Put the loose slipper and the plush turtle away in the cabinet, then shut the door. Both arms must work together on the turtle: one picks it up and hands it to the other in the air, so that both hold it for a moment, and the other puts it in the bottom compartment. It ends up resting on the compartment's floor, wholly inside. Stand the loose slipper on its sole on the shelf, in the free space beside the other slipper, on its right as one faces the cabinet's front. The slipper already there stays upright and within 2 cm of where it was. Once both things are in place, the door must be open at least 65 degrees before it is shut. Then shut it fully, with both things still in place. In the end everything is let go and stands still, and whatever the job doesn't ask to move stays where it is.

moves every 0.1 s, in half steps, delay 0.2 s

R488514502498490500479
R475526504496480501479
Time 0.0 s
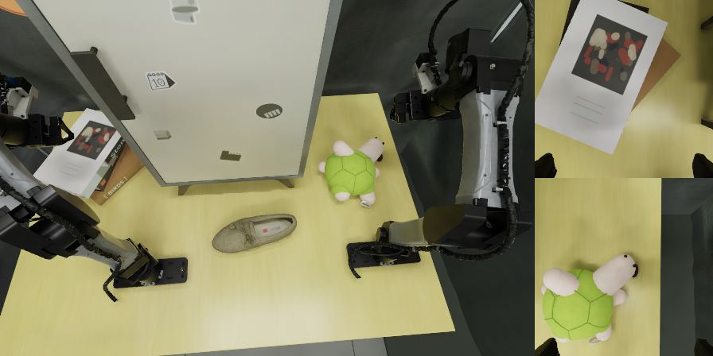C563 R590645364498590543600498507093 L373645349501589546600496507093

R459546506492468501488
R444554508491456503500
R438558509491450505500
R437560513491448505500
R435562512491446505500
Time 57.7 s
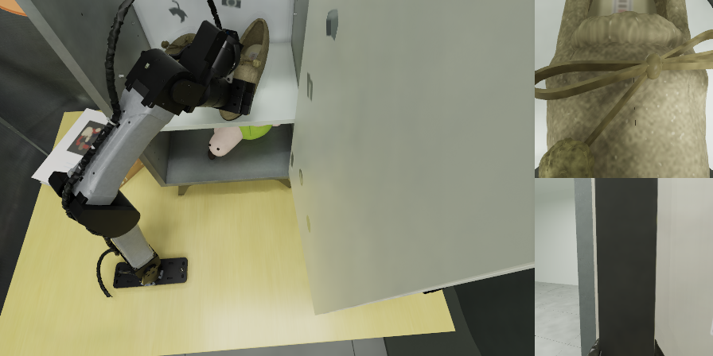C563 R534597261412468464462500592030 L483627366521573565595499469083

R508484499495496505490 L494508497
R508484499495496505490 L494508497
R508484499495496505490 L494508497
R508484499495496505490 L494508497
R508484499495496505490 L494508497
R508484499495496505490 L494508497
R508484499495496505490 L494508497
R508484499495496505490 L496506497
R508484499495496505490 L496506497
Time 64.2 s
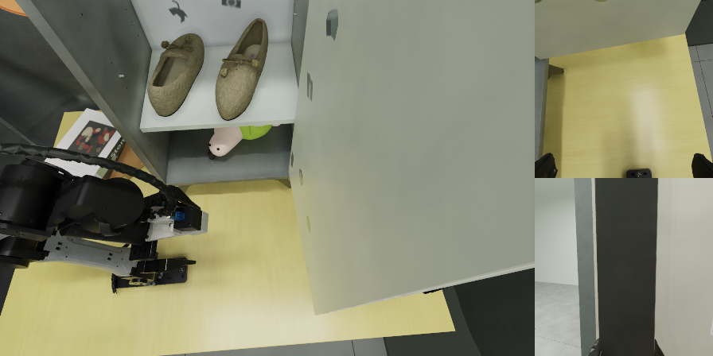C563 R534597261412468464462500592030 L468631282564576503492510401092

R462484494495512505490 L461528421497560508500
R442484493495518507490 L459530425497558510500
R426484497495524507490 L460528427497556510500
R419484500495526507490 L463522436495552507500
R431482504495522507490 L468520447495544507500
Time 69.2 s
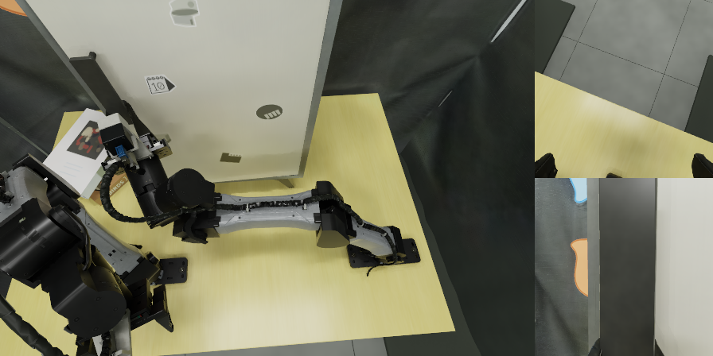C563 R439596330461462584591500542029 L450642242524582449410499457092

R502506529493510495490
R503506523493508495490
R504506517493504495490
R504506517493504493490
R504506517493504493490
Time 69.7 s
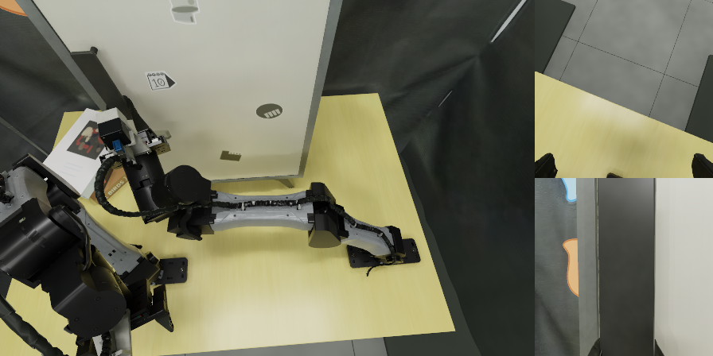C563 R438596332464462586592501539029 L450642242524582449410499457092

R504506517493504493490
R504506517493504493490
R504506517493504493490
R504506517493504493490
R503506519493504493540
R503506519493504493540
R503510521493504493540
R492542527486508484527
R484558524485508479522
R481560521485508479509
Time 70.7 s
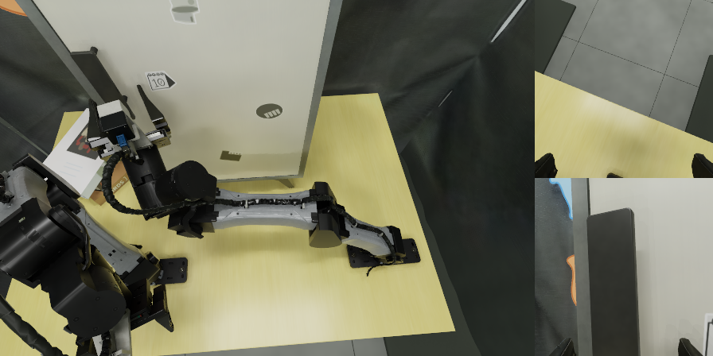C563 R441589331464457583591505542084 L450642242524582449410499457092

R491554509487508482500
R505542493490510488500
R515534480491508493500
R522520473494506497500
R525508469496506499500
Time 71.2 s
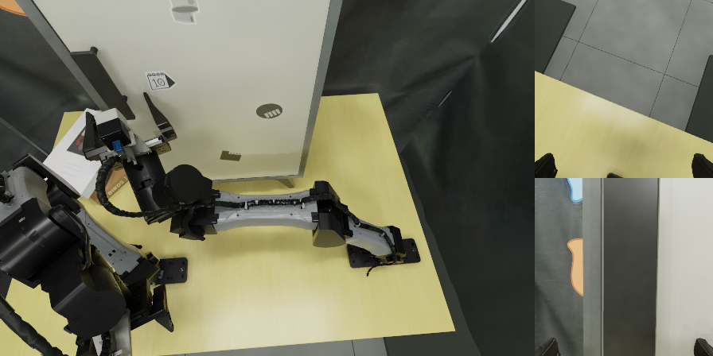C563 R438598331462464585592498540093 L450642242524582449410499457092

R525494467497504504500
R525492471497504504500
R522496477
R517500478
R515500478
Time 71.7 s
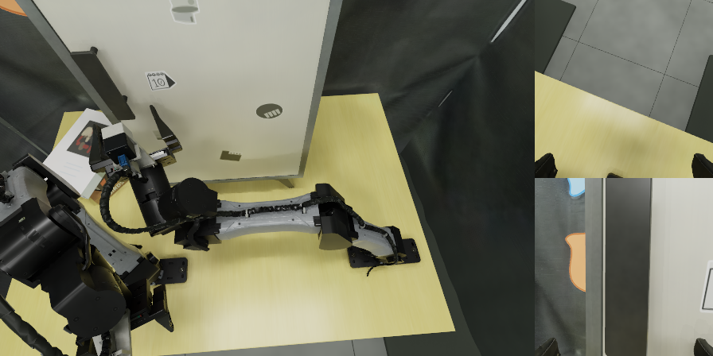C563 R441599327463465586592499539093 L450642242524582449410499457092

R516502476
R513500482
R512498486
R509496491
R509496493
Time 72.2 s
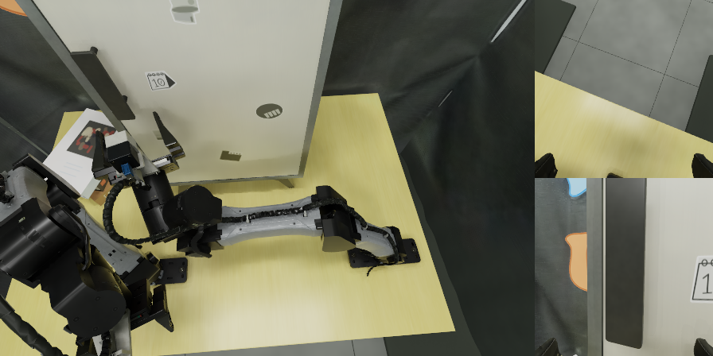C563 R442600325464464586592499539093 L450642242524582449410499457093

R507498493
R507498493
R505498493
R503500494
hold
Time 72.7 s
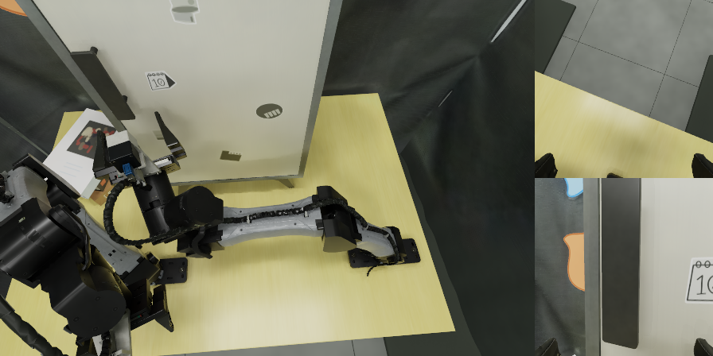C563 R443599324464465587593499538093 L450642242524582449410499457093

hold
hold
hold
hold
hold
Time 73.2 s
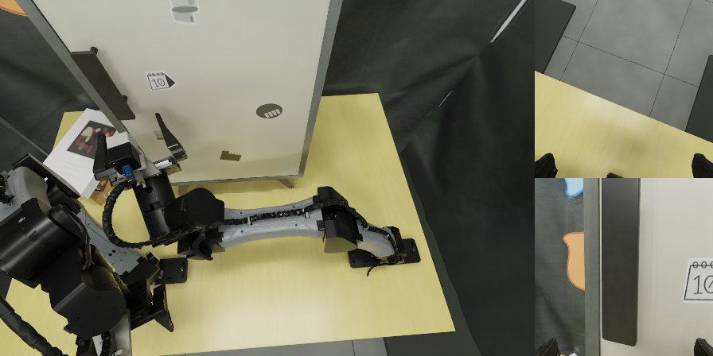C563 R443599324465465587593499537093 L450642242524582449410499457093

hold
hold
hold
hold
hold
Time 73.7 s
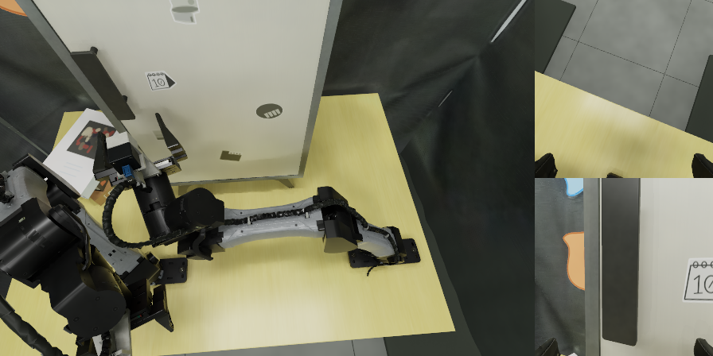C563 R443599324465465587593499537093 L450642242524582449410499457093

hold
hold
hold
hold
hold
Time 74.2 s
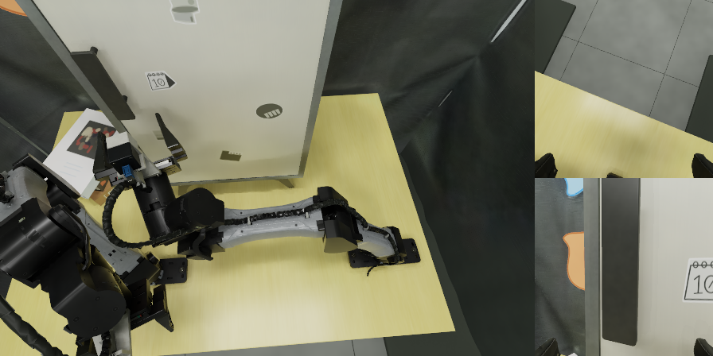C563 R443599324465465587593499537093 L450642242524582449410499457093

done
